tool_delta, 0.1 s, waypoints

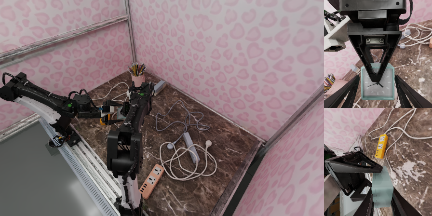R -192 633 534, -68 65 34, 73 58 35, 30. L -216 641 535, 94 27 20, 4 50 -86, 78. Camera 826, 0 75 66, 100 0 0

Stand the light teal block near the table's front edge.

R501499499500501500470 L501500500500500500501
